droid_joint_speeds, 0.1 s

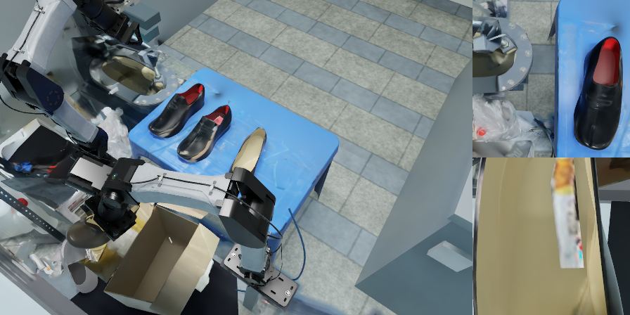R joints 109 95 82 -53 -13 114, -160 50 176, -33 31 -89, -10 -95 -30, 64. L joints 13 76 99 -84 7 10, 274 353 318, 49 -1 -87, 1 -100 2, 92. Camera -226 -368 943, 45 29 -84, 57 -82 2

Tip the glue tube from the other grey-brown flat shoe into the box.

[0.07, 0.00, -0.05, 0.12, -0.01, 0.08, 0.75, 0.00, 0.00, 0.00, 0.00, 0.00, 0.00, 0.00]
